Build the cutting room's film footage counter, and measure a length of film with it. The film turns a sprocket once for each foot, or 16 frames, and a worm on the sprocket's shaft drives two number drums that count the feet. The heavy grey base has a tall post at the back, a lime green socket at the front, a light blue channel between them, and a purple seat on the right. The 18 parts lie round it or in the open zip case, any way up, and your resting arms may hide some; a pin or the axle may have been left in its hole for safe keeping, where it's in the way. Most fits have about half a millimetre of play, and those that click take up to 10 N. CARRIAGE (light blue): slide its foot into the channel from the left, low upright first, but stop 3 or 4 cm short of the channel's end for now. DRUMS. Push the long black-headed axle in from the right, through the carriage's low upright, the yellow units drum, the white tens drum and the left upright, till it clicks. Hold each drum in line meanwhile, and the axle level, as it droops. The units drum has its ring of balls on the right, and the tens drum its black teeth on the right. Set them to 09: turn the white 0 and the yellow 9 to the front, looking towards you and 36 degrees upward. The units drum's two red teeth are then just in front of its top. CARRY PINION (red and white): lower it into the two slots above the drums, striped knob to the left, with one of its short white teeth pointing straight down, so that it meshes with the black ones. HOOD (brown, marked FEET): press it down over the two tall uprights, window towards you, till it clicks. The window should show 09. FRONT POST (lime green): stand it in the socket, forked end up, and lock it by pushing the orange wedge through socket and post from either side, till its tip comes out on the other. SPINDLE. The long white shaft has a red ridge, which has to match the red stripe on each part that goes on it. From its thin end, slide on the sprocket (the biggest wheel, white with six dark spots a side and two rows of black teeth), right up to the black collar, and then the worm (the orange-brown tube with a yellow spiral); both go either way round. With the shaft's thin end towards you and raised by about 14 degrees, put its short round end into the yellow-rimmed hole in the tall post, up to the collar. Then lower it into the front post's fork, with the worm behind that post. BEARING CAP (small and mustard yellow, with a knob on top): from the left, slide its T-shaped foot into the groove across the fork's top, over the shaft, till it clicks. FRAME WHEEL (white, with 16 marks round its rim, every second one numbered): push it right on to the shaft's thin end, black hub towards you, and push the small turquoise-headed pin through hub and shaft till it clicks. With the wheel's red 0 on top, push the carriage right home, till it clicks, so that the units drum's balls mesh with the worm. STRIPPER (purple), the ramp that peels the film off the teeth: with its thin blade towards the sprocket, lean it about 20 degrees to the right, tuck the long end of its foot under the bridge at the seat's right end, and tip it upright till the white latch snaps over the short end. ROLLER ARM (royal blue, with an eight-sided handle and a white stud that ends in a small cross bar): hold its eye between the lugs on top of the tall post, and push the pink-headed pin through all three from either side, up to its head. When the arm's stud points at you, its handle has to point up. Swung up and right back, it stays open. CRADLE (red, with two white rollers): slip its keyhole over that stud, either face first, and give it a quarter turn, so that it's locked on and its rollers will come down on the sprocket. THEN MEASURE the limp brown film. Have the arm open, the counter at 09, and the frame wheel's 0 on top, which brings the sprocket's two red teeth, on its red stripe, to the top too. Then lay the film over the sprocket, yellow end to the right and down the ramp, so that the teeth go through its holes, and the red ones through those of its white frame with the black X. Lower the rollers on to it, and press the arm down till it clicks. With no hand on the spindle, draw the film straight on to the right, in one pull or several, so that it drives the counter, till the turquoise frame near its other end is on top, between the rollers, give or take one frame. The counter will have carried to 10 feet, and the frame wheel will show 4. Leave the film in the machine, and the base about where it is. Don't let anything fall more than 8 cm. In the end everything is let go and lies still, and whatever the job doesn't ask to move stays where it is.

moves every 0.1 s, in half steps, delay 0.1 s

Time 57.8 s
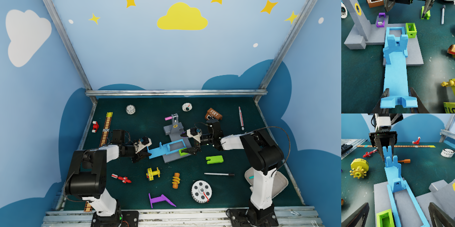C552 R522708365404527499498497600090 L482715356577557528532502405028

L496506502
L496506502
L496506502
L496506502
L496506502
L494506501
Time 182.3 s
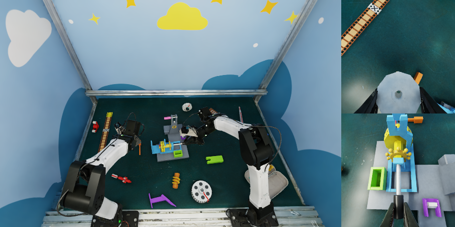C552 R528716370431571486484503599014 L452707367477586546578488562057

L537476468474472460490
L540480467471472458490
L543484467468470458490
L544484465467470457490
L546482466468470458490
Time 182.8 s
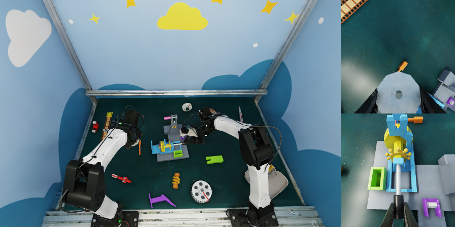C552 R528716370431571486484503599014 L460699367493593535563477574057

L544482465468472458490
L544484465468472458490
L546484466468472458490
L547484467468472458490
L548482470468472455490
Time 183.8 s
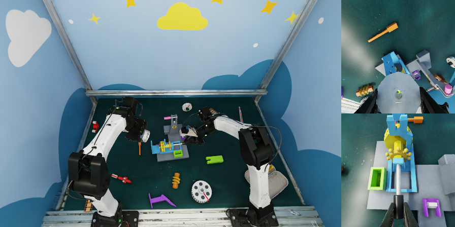C552 R528716370431571486484503599014 L476689366533593518525474593057

L553482481469472451490
L552482485469472451490
L550484489470472449490
L546486493473474452490
L542494493472476453490
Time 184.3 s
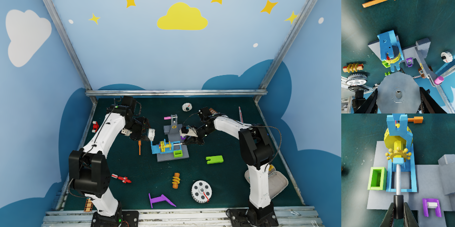C552 R528716370431571486484503599014 L483685367554583515503481598057

L534508490473480459490
L530516489473482462490
L521526491477484467490
L515530493481488472490
L512524494485492480490
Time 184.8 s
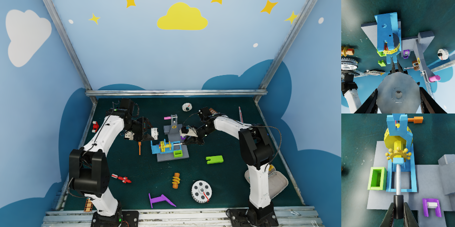C552 R528716370431571486484503599014 L486688367566574514490490599057

L510522492486496485490
L511520488486498488490
L509526484485498490490
L508528481484498491490
L508528481483498493490
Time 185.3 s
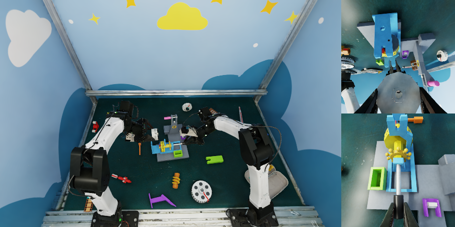C552 R528716370431571486484503599014 L487691368568572515488491599057

L507528483483498493490
L507524480483500493490
L507520480484500491490
L507514480486500492490
L507510480486500492490
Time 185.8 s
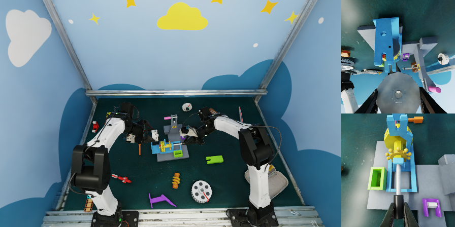C552 R528716370431571486484503599014 L486693368568572514488492599057

L508510479486500492490
L508510479486500492490
L505510479487500494490
L503506485489498495490
L502502490492498497490
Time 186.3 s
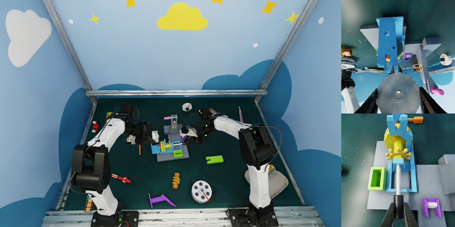C552 R528716370431571486484503599014 L487694367570570511488496599057

L502500494
hold
hold
hold
hold
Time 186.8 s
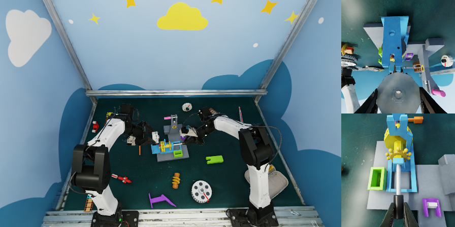C552 R528716370431571486484503599014 L487694366571570510487499599057

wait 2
L498512503
L498522506502502501490
L498520506
L497520508
L498516510507504500490
L498518510507504500490
L496516512507504500490
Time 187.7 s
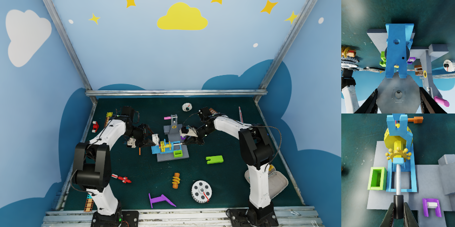C552 R528716370431571486484503599014 L487699365570571508487502599057

L493514510504502501490
L490512510
L489512509
L491510509
L494506508
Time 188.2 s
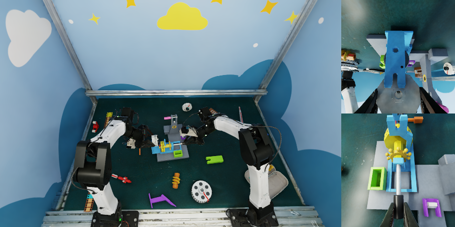C552 R528716370431571486484503599014 L486702365570571507487503599057

L497502508506502499490
L497502508506502499490
L497502508
L497502508
L497500508
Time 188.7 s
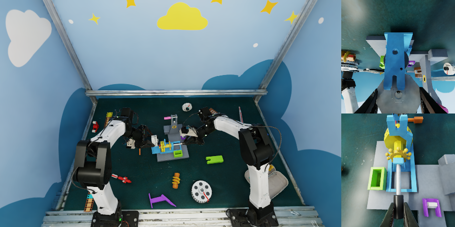C552 R528716370431571486484503599014 L486702366571570507488502599057

L498500506
L499500504
hold
hold
hold
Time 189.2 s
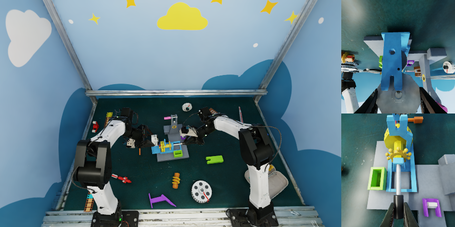C552 R528716370431571486484503599014 L486702366571570508488500599057

hold
R504500501 L499500502
R509500501500502500490 L499498504502500501490
R509500501 L499502504
R509500501 L498504503503500500490
R509500501 L498508503
R509500501 L497512500
R506500502 L497516498
R504500501 L498518496
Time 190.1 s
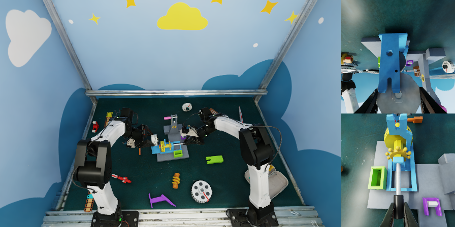C552 R529716370430570486484504599014 L486703367571570509488499599057

L498518496
L498520496
L499520494
L499520494
L499520494
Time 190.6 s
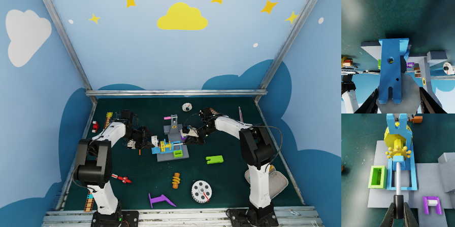C552 R529716370430570486484504599014 L486706366572569509489498599057

L501520496
L499520494
L499520494
L501520496
L500522493
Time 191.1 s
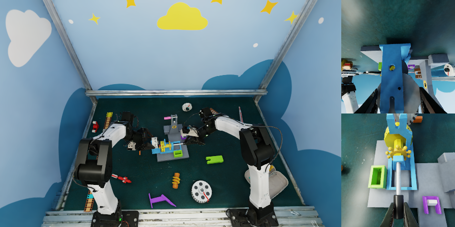C552 R529716370430570487484503599014 L486708366572569510489498599057

L500524493
L500528493
L500534490
L499538487495500507490
L498538489495500507490
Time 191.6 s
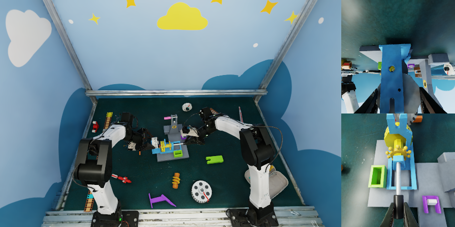C552 R530716370431571487484503599014 L486708366574566510488498599057

L498536489494500508490
L496536488494500508490
L496536488494500508490
L498536489494500508490
L498536489493500510490
L496538488493500510490
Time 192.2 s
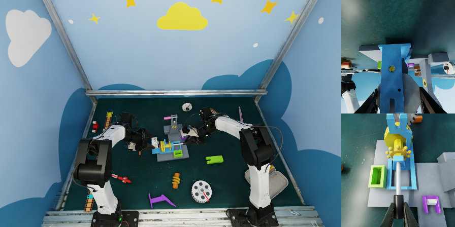C552 R530716370431571487484503599014 L486708366575566511488498599057

L496536488495500511490
L496536488493500510490
L498536489493500510490
L498536489493500510490
L496536488495500511490
L496536488493500510490
L498524489495500507490
L498512489495500504490
L496502492
L496492495496500502490
L498486496497500505490
L498480496497500505490
L497478498495500507490
L498474499497500508490
L498474499497500508490
L498474499497500508490
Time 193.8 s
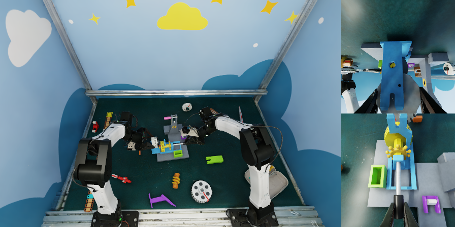C552 R530716370431571487484503599014 L486706366574567509488500599057

L499472502500502507490
L501468506503502507490
L502474504503502507490
L503480500
L502486497
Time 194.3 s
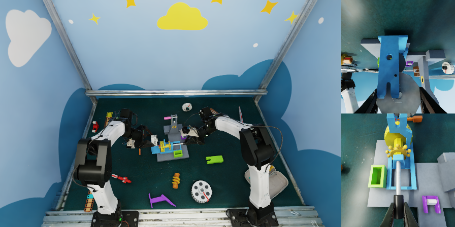C552 R530716370431571487484503599014 L485704367572568509488500599057

L502486497
L502486497
L501486498
L501486498
L501488498
